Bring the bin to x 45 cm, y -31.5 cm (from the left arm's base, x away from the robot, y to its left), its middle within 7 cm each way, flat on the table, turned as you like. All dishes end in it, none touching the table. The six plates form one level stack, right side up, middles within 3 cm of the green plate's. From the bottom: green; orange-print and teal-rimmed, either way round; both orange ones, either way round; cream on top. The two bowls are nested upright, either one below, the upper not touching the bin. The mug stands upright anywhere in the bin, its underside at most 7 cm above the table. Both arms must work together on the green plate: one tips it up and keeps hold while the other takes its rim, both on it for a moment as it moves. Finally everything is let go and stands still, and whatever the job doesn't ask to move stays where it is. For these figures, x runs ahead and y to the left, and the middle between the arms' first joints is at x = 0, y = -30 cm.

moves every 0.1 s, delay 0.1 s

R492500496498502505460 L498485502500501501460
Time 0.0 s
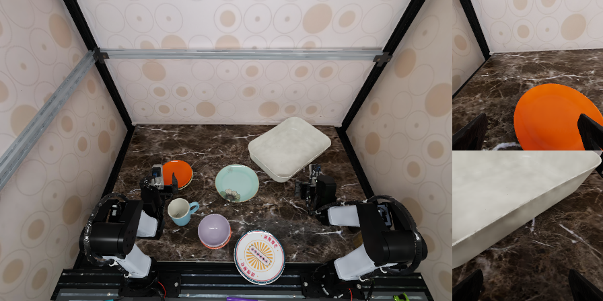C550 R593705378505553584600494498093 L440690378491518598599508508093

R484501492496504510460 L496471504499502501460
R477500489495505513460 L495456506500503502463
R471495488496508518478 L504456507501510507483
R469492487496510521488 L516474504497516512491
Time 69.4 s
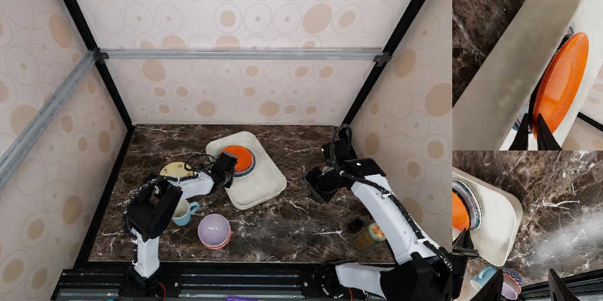C550 R573671348471592528563540434049 L511700389526569567522428566010

L484530498496494508492
L483535496495494508491
L480547490492495510491
L477559485489495513491
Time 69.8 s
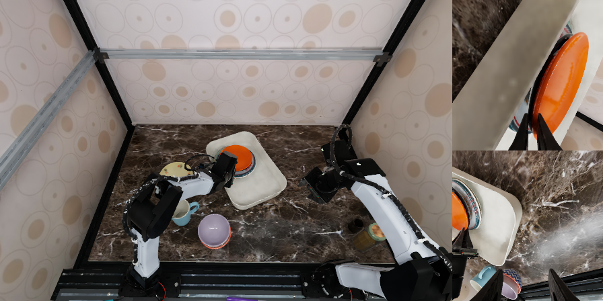C550 R573671347471592528563540434049 L512700390526568568521427565010

L477552485488495513524
L476546484487495514524
L476540485487495514519
L475539481484495515500
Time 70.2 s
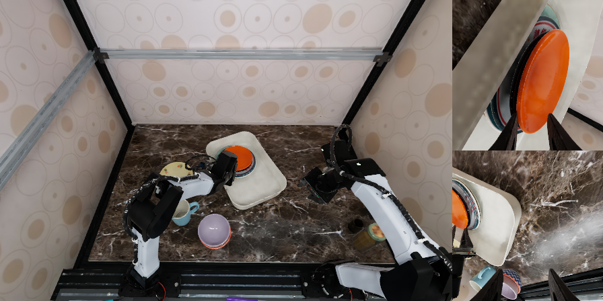C550 R573671347472592527563539433049 L513697392528564571519423561032

L473534473483495515500
L471529464483495515500
L470507462485495514500
L471487462487496512500
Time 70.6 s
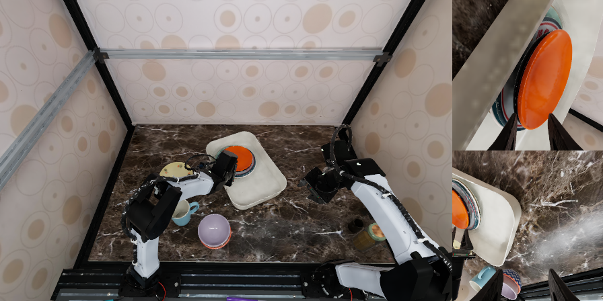C550 R573672347472592527563539433049 L512697389527566570520425564033

L467472466490496510500
L462468469491496510500
L453483472490497510500
L447499474489498510500
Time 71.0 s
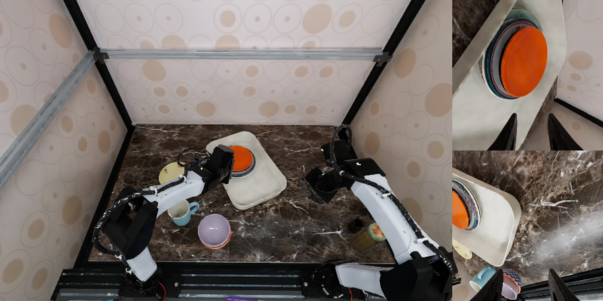C550 R573672347472592527563539433049 L509678383530563572517422561033

L442515476488498511500
L439529474486499513500
L442534472486501513500
L444532472486501512500
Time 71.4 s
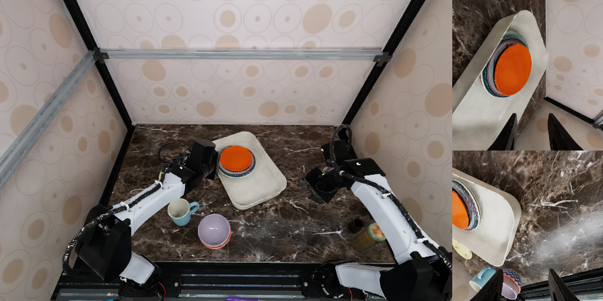C550 R573672347472592527563539433049 L496667381531559575514419557033

L445529472487502510500
L447528473487502509500
L448530473486503509500
L450531473486503508500
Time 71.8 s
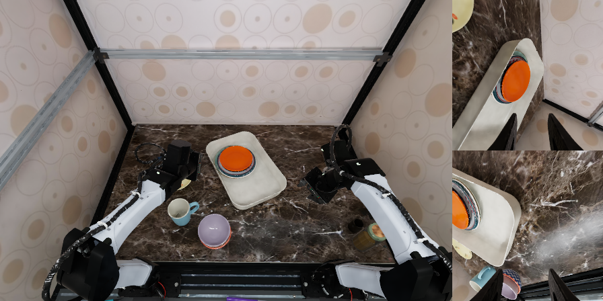C550 R573672347472592527563539433049 L480663379530556577515417554033

L452533473486503508500
L454534473486504507500
L456543474486504506500
L458553476486503505500
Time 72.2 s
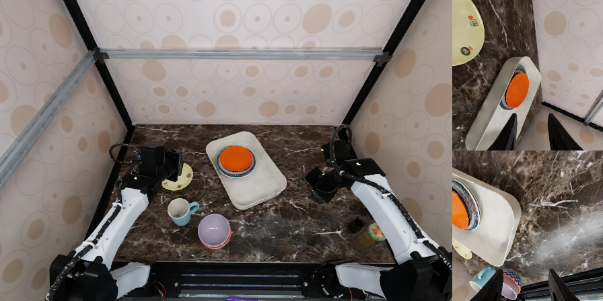C550 R573672347472592527563539433049 L464660376529553580517415550033

L463559477486503504500
L472563481488503503500
L479563484490503503500
L483564486491503502500
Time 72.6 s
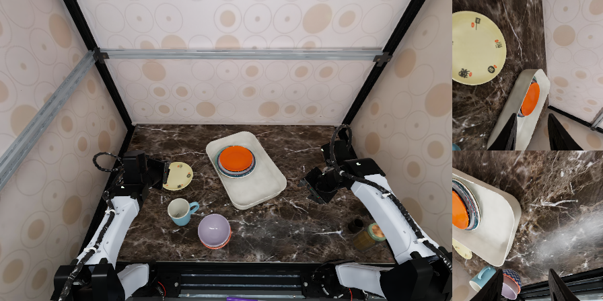C550 R573672347472592527563539433049 L452670373527555579519417552033

L483564487491502502500
L483566488490501501500
L485568487489501501500
L489559486488500500500
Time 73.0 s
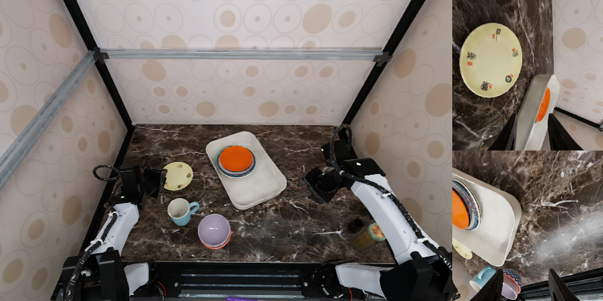C550 R573671347472592527563539433049 L446682372528555579521416550033

L491553486489500500500
L493548486489500500500
L492551484487500499500
L493551483486499499500
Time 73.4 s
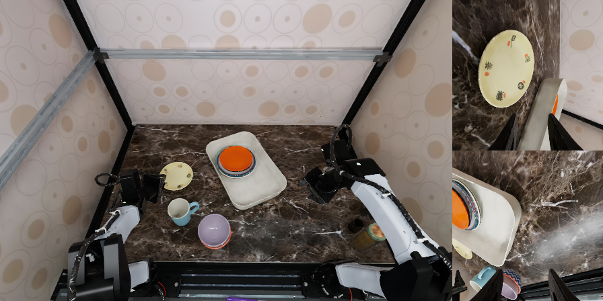C550 R573671347472592527563539433049 L444691372528554579523416549033

L495547483486499499500
L497544482486499498500
L497542482486499498500
L496542481486499498500
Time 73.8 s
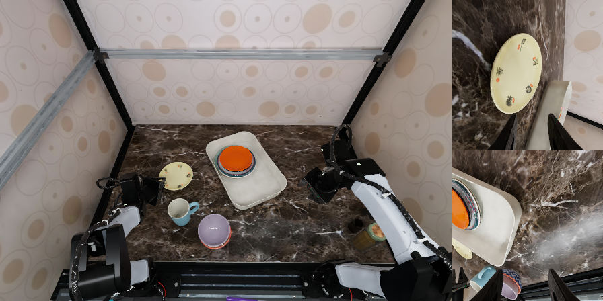C550 R573671347472592527563539433049 L442695372528554579523416549033

L497543480485499498500
L497543480485499498500
L498542480484499497500
L499539480484499497500
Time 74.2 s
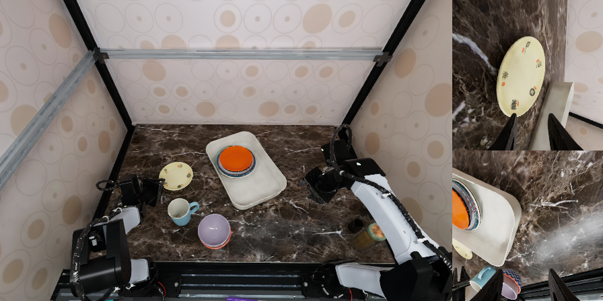C550 R573671347472592527563539433049 L441698372528554580524416549033

L500537480485498497500
L501535480485498497500
L501536479484498497500
L501536479484498497500
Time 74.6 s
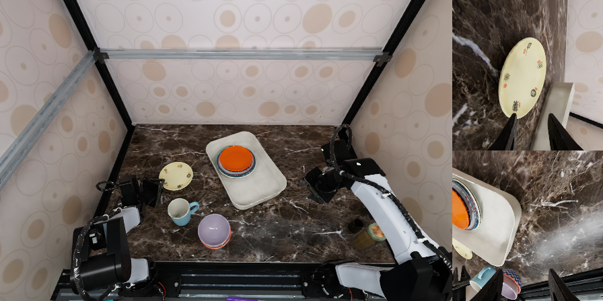C550 R573671347472592527563539433049 L441698372528553580524416548033

L501536479484498497500
L501536480484498497500
L501536480484498497500
L501536480484498497500
L501536479483498497500
L501536479483498497500
L501537479483498497500
L501537479483498497500
L501537479483498497500
L501537479483498497500
L501536479483498497500
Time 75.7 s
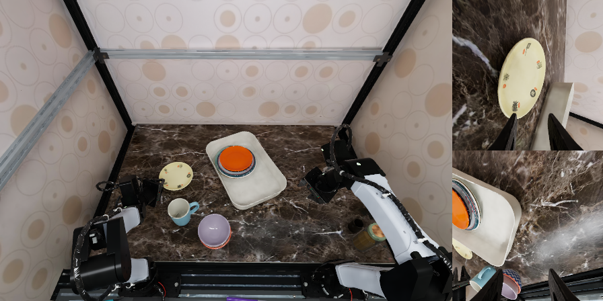C550 R573671347472592527563539433049 L441698372528553580524416548033

L501534480484498497500
L500528482486498498500
L499523485488498498500
L499522485489498498500
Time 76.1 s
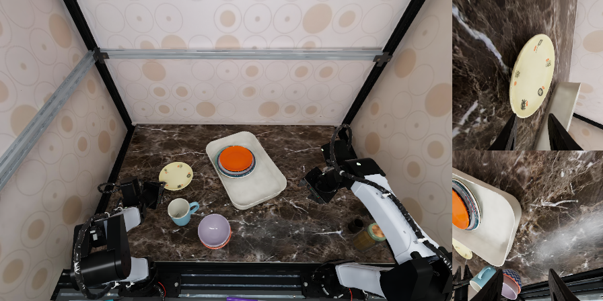C550 R573671347472592527563539433049 L441702370528557577523418552033

L499522485489498498500
L499522485489499498500
L500521486489499498500
L500520486489499498500
L501520486489499498500
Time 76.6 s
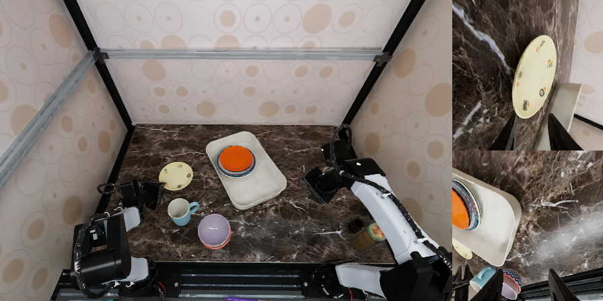C550 R573671347472592527563539433049 L441702370528557577523418552033

L501519487490499498500
L501519487490499498500
L501519487490499498500
L501523490490498499500
L501527492489498499500
L502532494489498499500
L502532495489497499500
L503530497490498499500
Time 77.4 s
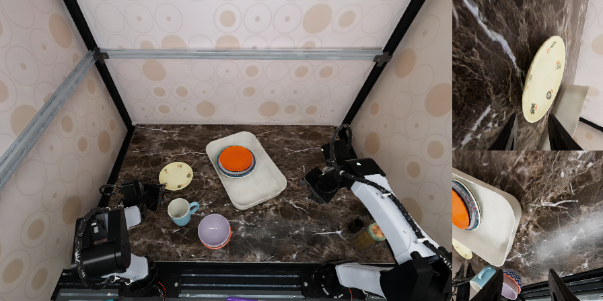C550 R573671347472592527563539433049 L441707370528560575523420556033

L503528497490497499500
L502524500491497499500
L503518504493497499500
L503514506494498499500
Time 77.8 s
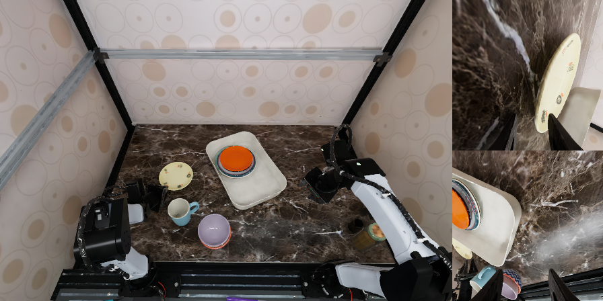C550 R573671347472592527563539433049 L442711372528562573523421558033

L504513505493498499500
L502513501492498499500
L500513497492497499500
L499513495492497499468
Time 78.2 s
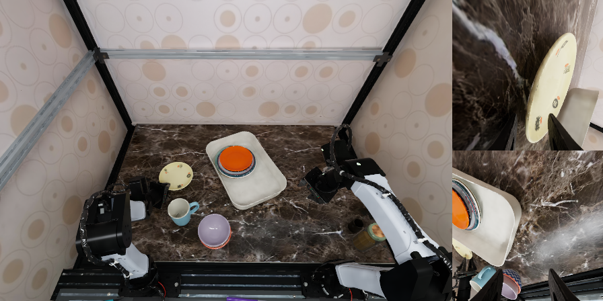C550 R573671347472592527563539433049 L443711375529561574523421556033

L499513494492497499468
L499513494492498499488
L499513494492498499500
L499513494492498499500
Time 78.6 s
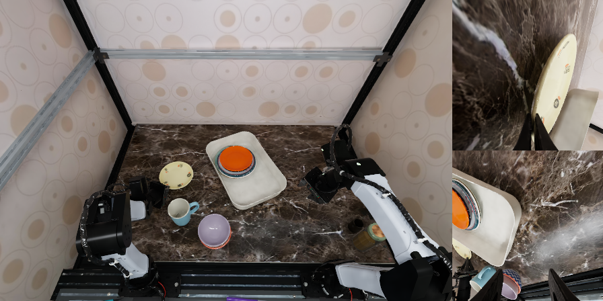C550 R573671347472592527563539433049 L443711375528561574523421557005

L499513494492498499500
L500505495493498499497
L501497496493499498497
L501485494492499498497
L502474492492499498497
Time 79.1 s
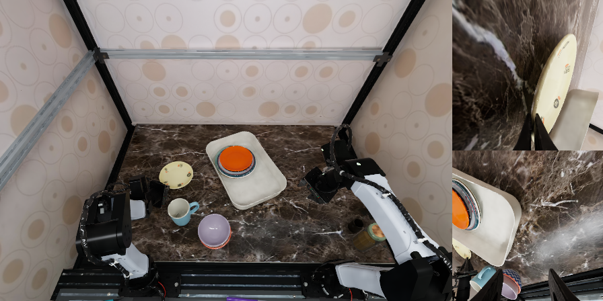C550 R573671347472592527563539433049 L443711375528562573522422558005

L501462493494499499497
L501458493494499499497
L501453497497499499497
L500449500500499500497
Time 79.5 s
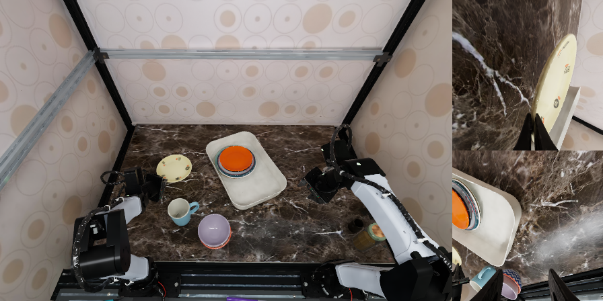C550 R573671347472592527563539433049 L443697376528561574522421557005

L501466499
L501484496497499499497
L502500493494499499497
L502504493494499499497
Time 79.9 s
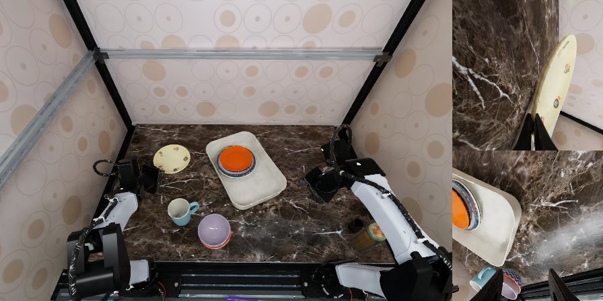C550 R573671347472592527563539433049 L443685378528558577523419553005

L501501495496499499497
L501499497497499499497
L500498497
L500498497
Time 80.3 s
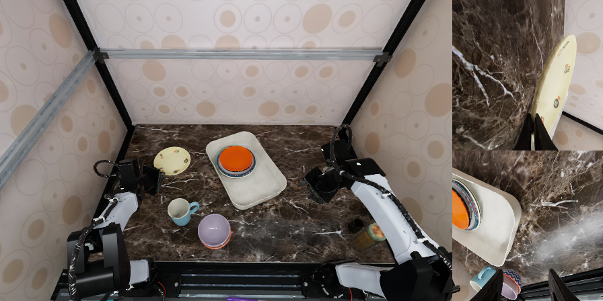C550 R573671347472592527563539433049 L443687377528560575523420556005

L500498498
L500497498
L500497498
L500497498
L500497498
L500497498
L500496499
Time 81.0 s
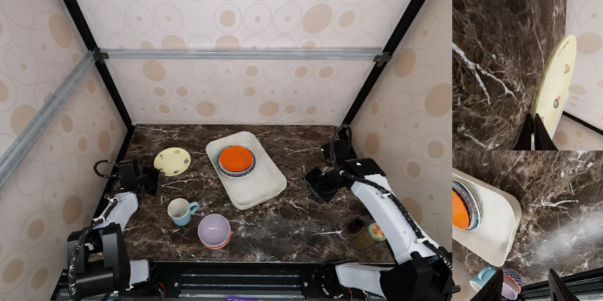C550 R573671347472592527563539433049 L443687376528561574522421557005

L500496500
L500495500
L500495500
L500495500
L500495500
L500495500
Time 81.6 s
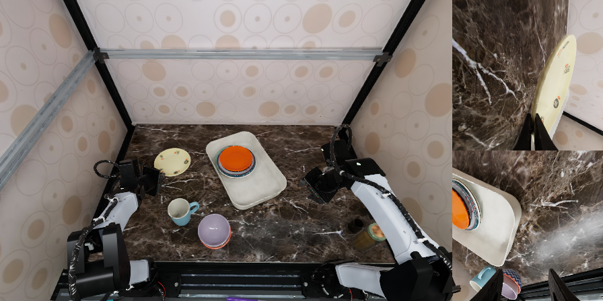C550 R573671347472592527563539433049 L443688376528562574522421558005

L500495500
L500496500
L500497499
hold
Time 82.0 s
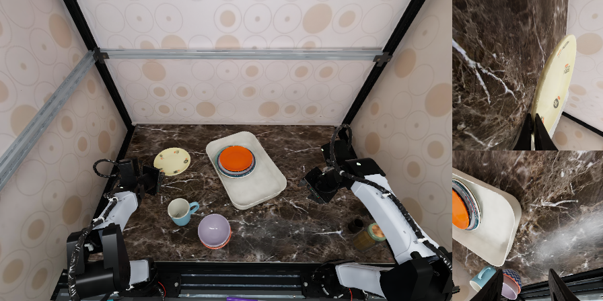C550 R573671347472592527563539433049 L443687376528562574521421558005

hold
hold
hold
R489503495500499499500 L513494505501501501497
R477506489500497498500 L527490510501503501497
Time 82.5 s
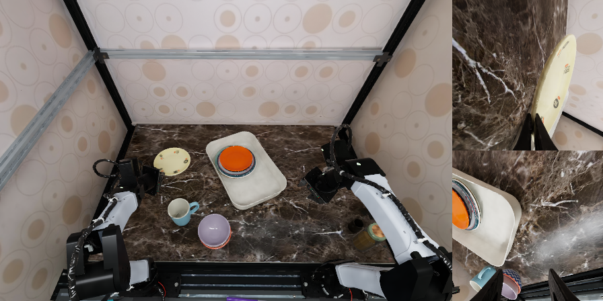C550 R573671347472592527563539433049 L443686376528562574522421558005

R468508484500496497500 L537486514501504501497
R467511481499496497500 L537488516501503500497
R469511480499498497500 L535495517500501500497
R470511481499499497500 L535502517498501499497
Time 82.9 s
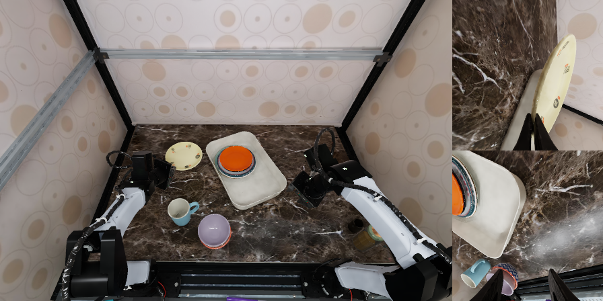C550 R562673343472593524570537439049 L457680380533560573526420553005

R480508486 L523506513
R481509487500501498500 L523504515500500500497
R478511485499500498500 L527503517501500500497
R470514481498498497500 L535503521502502500497
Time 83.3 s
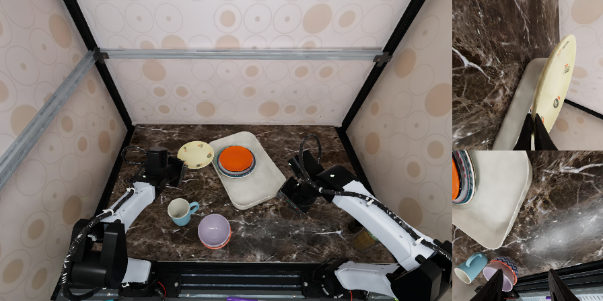C550 R553674338472593523573536441049 L467681382536562570528421555005

R479512486498499497500 L528502518503502499497
R479514487498500497500 L526502518503501499497
R477513486499500497500 L529502519503501499497
R470513481499498497500 L536502523503502500497
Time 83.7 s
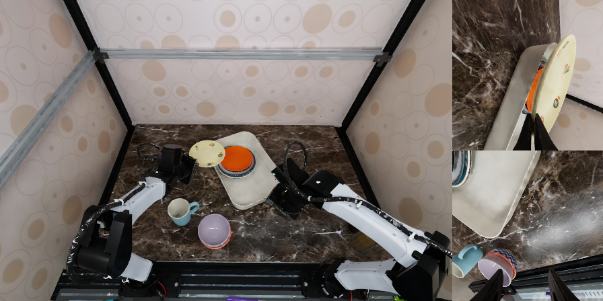C550 R543677333473594520576534445049 L478682385539562568530421554005

R478511487499499497500 L529502518503502499497
R479510489499500497500 L528502518503501499497
R476508488500500497500 L530502519503501499497
R467507483500497498500 L537503523503502499497
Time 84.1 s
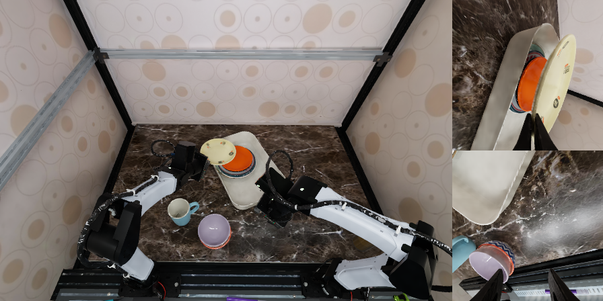C550 R535681327475595516580530447049 L489682388542561567532421552005

R476505489 L529503518503502499497
R476505490500499499500 L527507517504502499497
R474506487500499498500 L525510518505501499497
R467507483500497497500 L528512522506501498497
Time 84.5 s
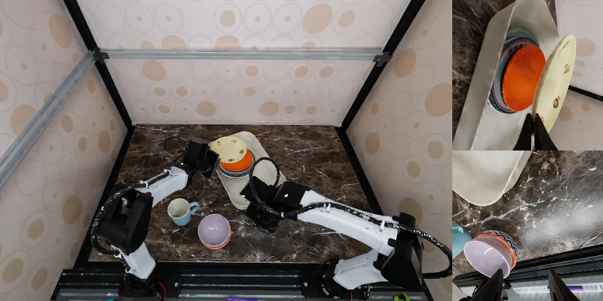C550 R526683322475596513582528451049 L500683392546560566534420549005

R465509480500496497500 L521521517504500498497
R466509482500497497500 L513527512503500498497
R467509483500497497500 L504531509503499499497
R479506489 L499533504501499501497
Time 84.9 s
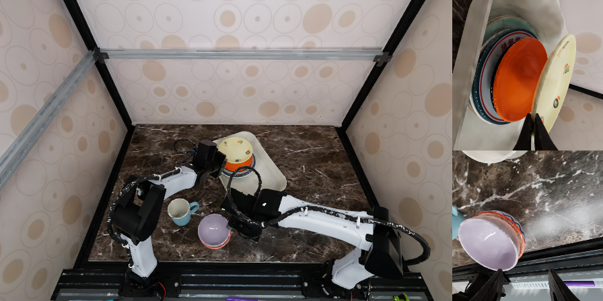C550 R513686316477597510587525457049 L507689395548558566534419547005

R491504496 L496536498497499502497
R501501500 L495535496496499503497
R503500501 L495532496497499503497
R503500501 L495533495497499503497
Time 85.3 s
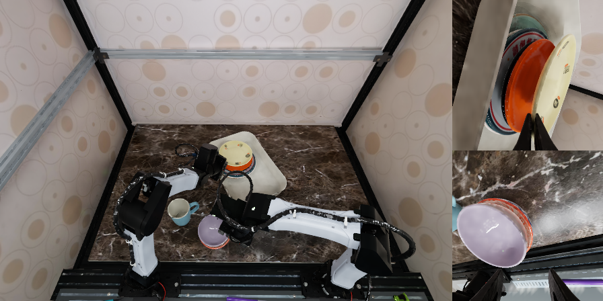C550 R509687313477597509587524458049 L507695395547560565535420549005

R503500501 L494534495497499503497
R503500501 L493534495496499503497
R503500501 L493535494496499503497
R502500501 L493535493495499503497
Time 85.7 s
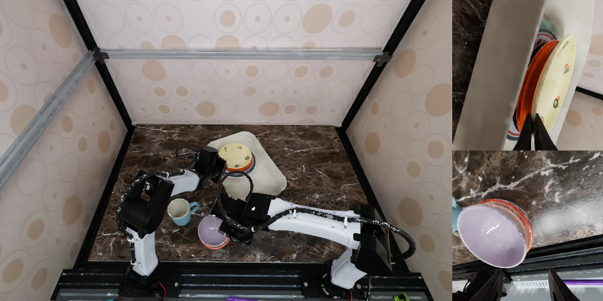C550 R509687314477597509587525457049 L506698395547560565535420549005

R502500500 L493534491494499504497
R502500499 L492530489492499505524
R502501498 L492525488491499505524
R502501498 L489524486489499506518
